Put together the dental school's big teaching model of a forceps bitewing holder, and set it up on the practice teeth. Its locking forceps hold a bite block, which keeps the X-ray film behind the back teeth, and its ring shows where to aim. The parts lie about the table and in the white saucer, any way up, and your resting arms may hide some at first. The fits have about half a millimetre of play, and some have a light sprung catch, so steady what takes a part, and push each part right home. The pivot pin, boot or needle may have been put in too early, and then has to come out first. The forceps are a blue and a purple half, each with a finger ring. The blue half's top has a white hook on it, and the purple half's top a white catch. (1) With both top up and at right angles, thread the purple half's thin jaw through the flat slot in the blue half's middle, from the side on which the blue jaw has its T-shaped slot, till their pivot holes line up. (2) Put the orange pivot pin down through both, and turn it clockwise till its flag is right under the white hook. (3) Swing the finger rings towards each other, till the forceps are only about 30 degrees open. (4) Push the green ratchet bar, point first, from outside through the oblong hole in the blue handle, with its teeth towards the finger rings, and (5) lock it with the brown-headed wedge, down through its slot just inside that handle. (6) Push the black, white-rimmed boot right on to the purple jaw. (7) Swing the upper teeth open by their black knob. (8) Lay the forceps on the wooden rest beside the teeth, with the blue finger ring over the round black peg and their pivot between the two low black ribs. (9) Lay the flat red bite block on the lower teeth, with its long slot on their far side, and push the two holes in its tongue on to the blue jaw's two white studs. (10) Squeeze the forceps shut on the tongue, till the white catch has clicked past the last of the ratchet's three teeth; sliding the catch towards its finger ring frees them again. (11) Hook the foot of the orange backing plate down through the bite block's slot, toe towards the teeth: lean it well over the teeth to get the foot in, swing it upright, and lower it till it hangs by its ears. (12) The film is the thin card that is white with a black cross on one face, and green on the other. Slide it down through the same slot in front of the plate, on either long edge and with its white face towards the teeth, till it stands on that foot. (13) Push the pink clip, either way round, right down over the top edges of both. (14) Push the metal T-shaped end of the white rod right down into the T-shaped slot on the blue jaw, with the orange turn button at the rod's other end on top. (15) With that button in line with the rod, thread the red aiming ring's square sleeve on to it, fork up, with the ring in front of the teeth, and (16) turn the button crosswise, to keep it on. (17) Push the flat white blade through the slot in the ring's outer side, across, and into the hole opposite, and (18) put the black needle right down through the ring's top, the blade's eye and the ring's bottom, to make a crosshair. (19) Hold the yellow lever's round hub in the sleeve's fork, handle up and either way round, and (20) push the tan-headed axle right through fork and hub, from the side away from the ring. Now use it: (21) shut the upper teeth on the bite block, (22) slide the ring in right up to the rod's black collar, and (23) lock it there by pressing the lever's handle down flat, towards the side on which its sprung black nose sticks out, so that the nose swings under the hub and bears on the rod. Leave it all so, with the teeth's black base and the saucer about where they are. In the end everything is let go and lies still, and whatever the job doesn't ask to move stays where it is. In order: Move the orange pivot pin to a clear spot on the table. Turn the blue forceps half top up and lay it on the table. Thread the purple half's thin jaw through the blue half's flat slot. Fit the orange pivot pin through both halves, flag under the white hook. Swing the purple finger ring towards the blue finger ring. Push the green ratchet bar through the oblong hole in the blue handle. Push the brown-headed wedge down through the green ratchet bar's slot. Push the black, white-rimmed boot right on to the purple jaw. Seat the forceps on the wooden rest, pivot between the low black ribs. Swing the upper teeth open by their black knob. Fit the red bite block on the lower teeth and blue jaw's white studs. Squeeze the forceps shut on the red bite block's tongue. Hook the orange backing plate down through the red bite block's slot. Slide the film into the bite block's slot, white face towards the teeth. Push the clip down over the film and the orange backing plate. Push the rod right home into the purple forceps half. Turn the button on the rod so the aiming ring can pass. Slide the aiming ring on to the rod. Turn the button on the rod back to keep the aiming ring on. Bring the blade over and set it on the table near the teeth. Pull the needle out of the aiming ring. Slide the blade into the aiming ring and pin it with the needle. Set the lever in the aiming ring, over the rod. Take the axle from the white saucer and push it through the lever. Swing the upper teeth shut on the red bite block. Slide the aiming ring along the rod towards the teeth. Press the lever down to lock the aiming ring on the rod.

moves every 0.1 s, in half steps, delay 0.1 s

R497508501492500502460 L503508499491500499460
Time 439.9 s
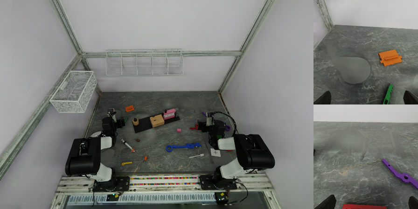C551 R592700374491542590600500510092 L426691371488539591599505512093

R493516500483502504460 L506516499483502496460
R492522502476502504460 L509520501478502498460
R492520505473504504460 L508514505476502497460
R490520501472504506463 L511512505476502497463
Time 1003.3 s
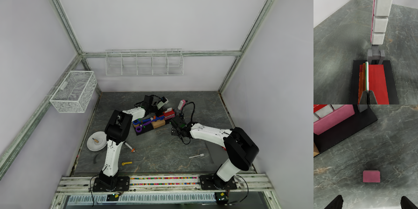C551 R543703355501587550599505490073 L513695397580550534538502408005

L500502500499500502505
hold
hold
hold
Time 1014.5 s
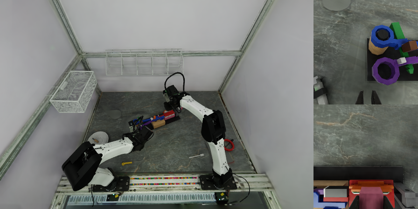C551 R525690398478589540591504541028 L464698339470570565590499544011

L438506448498446506500
L444508454498450506500
L456500465501462506500
L462498473503470507500
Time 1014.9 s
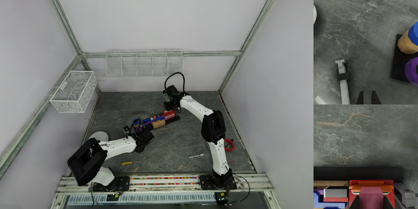C551 R525690398478589540591504541028 L459702333456572553577501563011

L470496481503476507500
L473500483502482508500
L475498484502484508500
L476496485502488508500
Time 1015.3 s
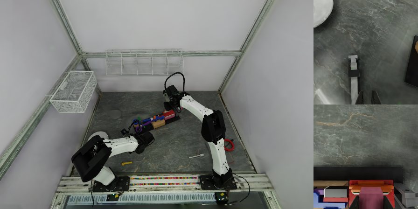C551 R525690398478589540591504541028 L457704331451572549571499571011

L476496485501490510500
L475498484497492512500
L471502482496492514500
L471498482496494514500
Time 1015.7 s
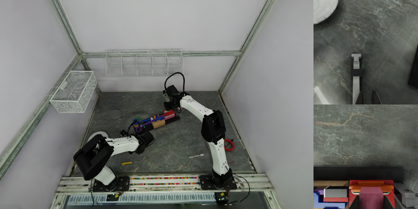C551 R525690398478589540591504541028 L457706331450572547567499574011

L475494484496496514500
L478490486497498512500
L478490486497498512500
L477488488497498512500
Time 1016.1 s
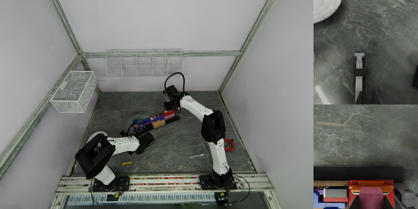C551 R525690398478589540591504541028 L456707330449572546566499575011

L477488488497498512500
L480490490497500512500
L485490493498500511500
L491492496498500506500
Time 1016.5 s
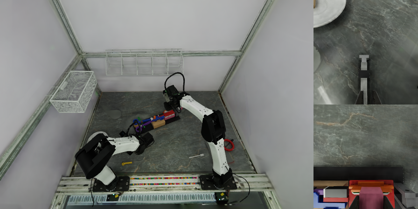C551 R525690398478589540591504541028 L454706329446571545566503575011

L495494497
L500496500
L503498502
L505498503
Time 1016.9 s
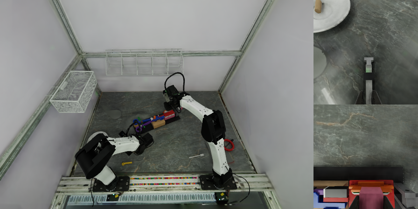C551 R525690398478589540591504541028 L453705328444570544566505575011

L505498503
L505498503
L503498502
L505498503
L503498502
L503500502
L503500502
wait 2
R501500498
R502502497499500497490
R504502498 L503500502
R502502497
R502502497
R502502497
R502502497
R502502497
R500502496
R502502497
R502500497
hold
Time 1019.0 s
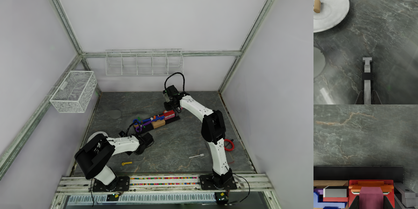C551 R525690398478589540591504541028 L454705329444570545565504575011

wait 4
R500500500
R499502502
R499506502
R499510502
R499512502
R499516502
R500518500
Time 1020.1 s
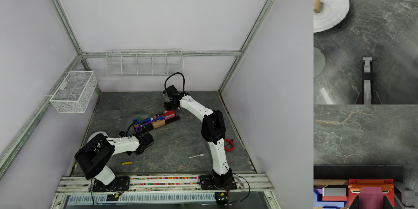C551 R526691398479589540591503541028 L454705329444570545565504575011

R500522500
R500520500
R499518502
R499518502
